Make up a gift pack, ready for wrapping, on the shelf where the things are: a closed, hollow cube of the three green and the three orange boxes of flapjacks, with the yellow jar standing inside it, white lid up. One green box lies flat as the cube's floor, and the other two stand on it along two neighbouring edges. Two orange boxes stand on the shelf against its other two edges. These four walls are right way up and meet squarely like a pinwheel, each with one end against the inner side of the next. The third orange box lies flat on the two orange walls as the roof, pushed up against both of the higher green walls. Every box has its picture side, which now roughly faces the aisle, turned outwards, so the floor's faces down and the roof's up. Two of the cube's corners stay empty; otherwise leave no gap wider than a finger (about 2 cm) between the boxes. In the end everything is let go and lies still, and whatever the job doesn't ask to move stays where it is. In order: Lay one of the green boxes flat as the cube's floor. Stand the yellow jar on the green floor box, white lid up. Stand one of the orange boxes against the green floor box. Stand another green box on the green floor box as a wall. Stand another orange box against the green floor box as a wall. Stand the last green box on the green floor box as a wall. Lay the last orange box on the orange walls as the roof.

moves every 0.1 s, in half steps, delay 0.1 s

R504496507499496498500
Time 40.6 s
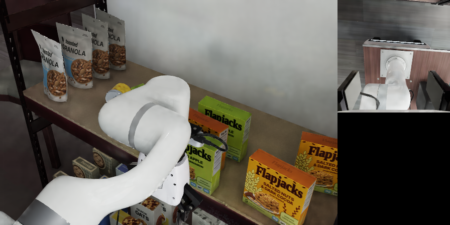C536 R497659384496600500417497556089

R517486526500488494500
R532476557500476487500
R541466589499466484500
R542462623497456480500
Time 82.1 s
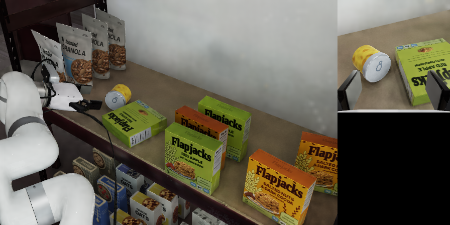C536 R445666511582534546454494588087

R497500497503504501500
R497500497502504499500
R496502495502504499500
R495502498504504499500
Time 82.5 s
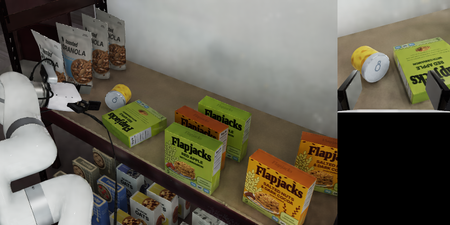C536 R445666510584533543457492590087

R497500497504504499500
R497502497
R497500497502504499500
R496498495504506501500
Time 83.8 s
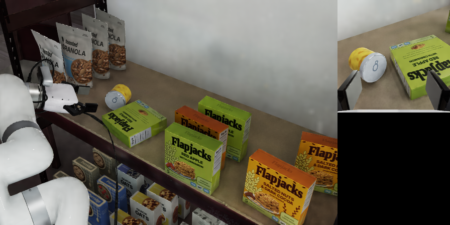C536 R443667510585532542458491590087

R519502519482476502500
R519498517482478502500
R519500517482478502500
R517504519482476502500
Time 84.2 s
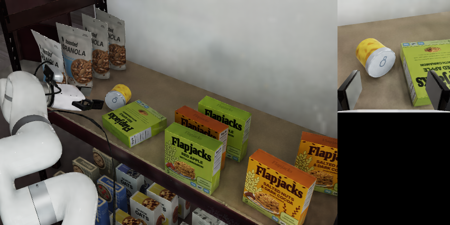C536 R446669515575540552442504581087

R517502519482476502500
R519502519482478504500
R517504519482478504500
R517504519482476502500
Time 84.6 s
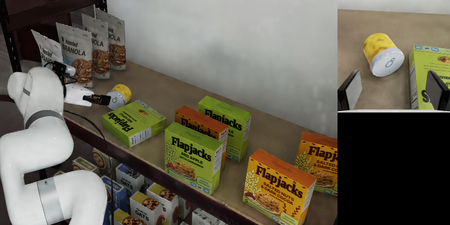C536 R449670520564550558428513568087

R517504519482476502500
R518504521484478501500
R516506522484478501500
R516506522482478502500
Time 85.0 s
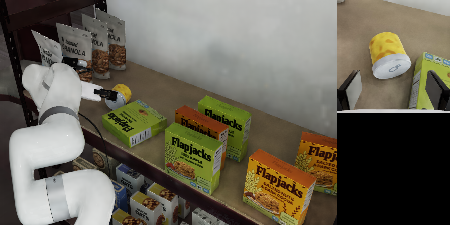C536 R451672524552559562416521550087

R518506521482478502500
R516508522484478503500
R516512522486484503500
R516514522490490501500
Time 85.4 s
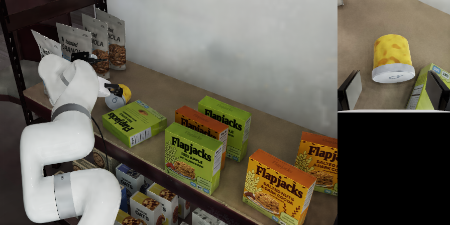C536 R454673528541568561409525533087

R512520521494494502500
R513522519
R512522517
R512522517
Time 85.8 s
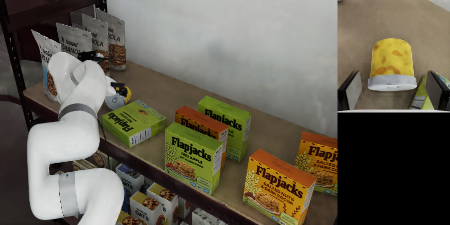C536 R456677532539569561408525530087

R512522517
R510522518
R510522518
R510520516
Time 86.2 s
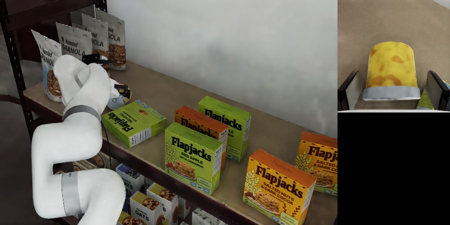C536 R459681535539569561408525530087

R508516512
R504510507
R503506503500500500460
R503502501500500500460
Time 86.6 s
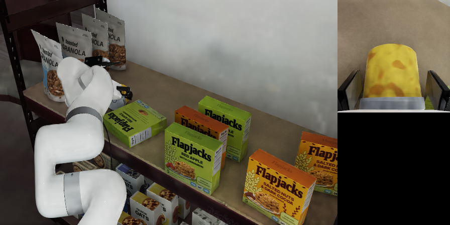C536 R459683537539569560408525530079

R503502501500500500460
R503502501500500500460
R502502499499500498460
R500502500499500498460
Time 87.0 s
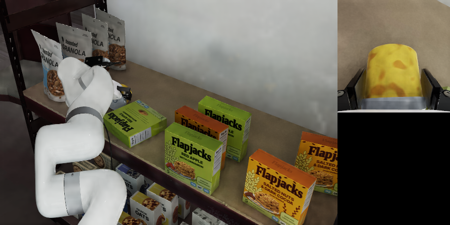C536 R460683537539569561408526530074

R490502497500496500490
R482502491500492500490
R478500486500490500490
R476500487498490501490
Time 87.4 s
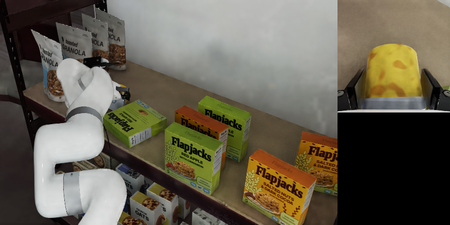C536 R457683536536569563407526526074

R478500486498490501490
R478500486500490500490
R480500484499492498490
R480500484499490498490
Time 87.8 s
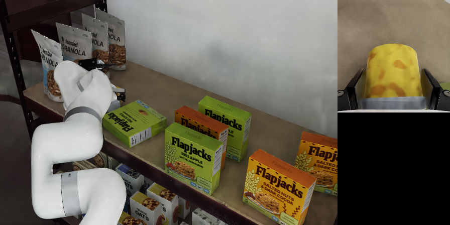C536 R453683534532569564405525520074

R480500484500490500490
R481500483500490500490
R488500489500494500490
R490500489500496500490
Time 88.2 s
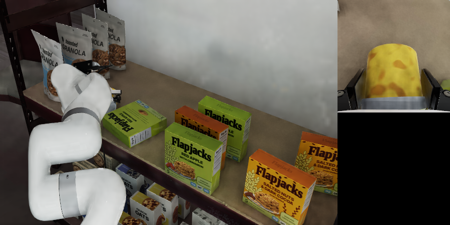C536 R449683531528569567404526513074

R488500489500494500490
R488500489499494498490
R488500489499494498490
R488500489500492500490
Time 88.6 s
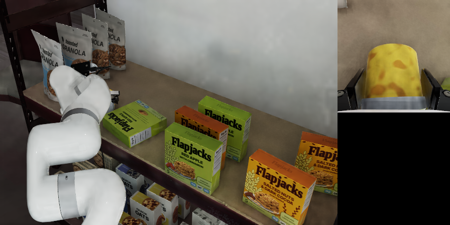C536 R447683529525569568404526509074

R490500489500494500490
R493500492
R492500494500496500490
R491500493
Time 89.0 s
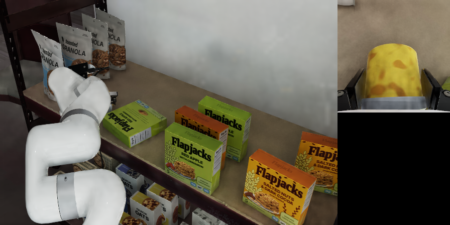C536 R445683528522569569404526505074

R493500492500496500490
R494500494
R494500494500496500490
R494500496
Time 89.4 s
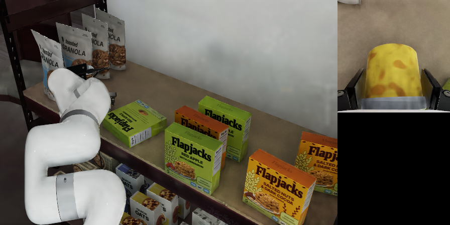C536 R444683526520569569403525503074

R496500495
R496500495499498498490
R494500496
R495500498500498500490
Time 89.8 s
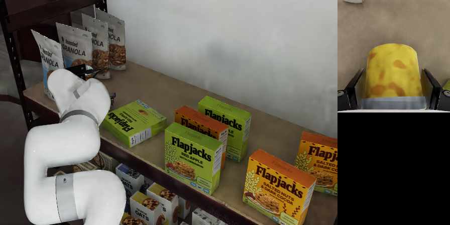C536 R443683526520569569403526502074

R497500499500498500515
R499500498500498500515
R500500500500500500513
R500498500500500500505
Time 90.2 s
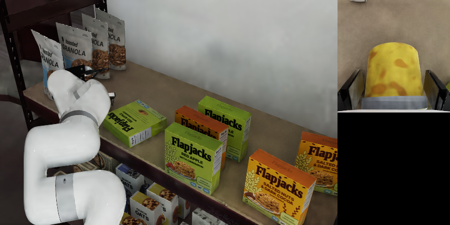C536 R443683525519570569403526501087

hold
hold
hold
R500502500490502508500
R498502501482502515500
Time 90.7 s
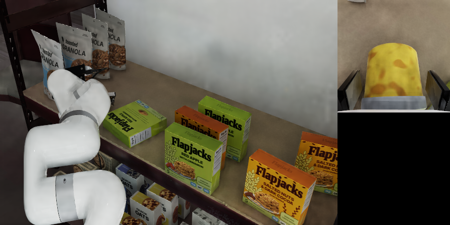C536 R443683525518572567403523500087

R498498507481502517500
R500502506481504517500
R500504506482504515500
R498506507483502512500
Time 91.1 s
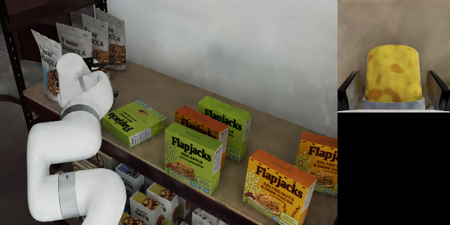C536 R442683525509583554401511500087

R498506507487502511500
R500506506487502511500
R499506504486502513500
R501506508489502510500
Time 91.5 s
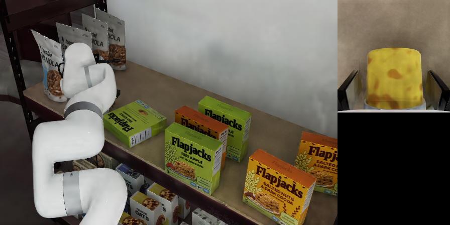C536 R442684525503589546400503500087

R502508506495502504460
R499506504499500503460
R500502500498500501460
R501500502500500500460
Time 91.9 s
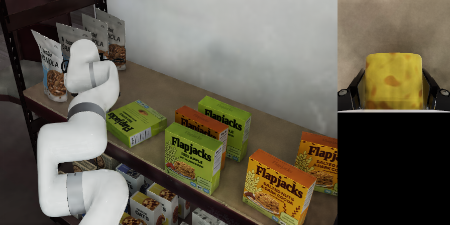C536 R442685526500591542400500501070

R499500503500500500460
R500500500500500500460
hold
hold
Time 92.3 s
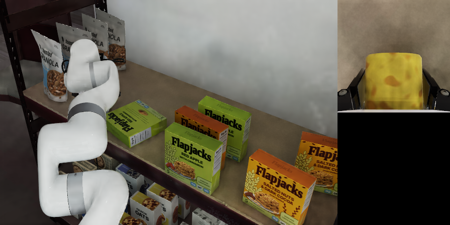C536 R442685526500591542400500501070

hold
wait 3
R501490496
R501480489
R502472487
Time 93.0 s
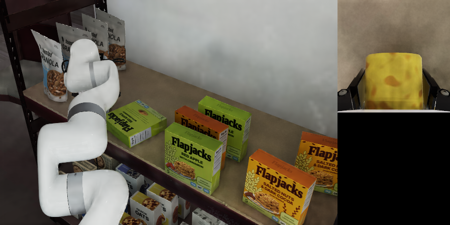C536 R442684525500591542400500501070

R502470487
R500482494
R500492500
hold
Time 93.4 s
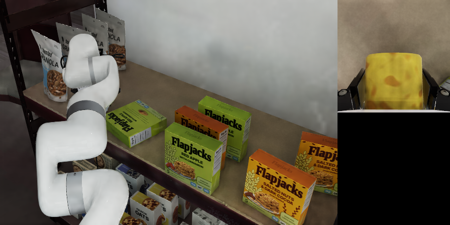C536 R443679523500590543400500501070

hold
hold
R498486501503494497490
R494444506513480489490
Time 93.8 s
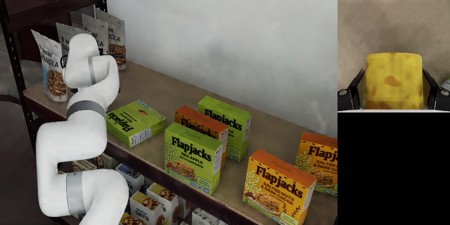C536 R443680523500590543400500500070

R489394510525468481490
R488364508532462476490
R490370501528466478490
R493410498518480485490
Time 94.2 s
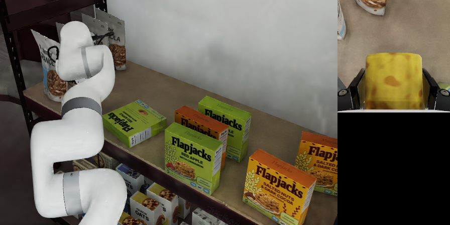C536 R441657525501581559405520475070

R496462499509492495490
R499494498
hold
R502496499
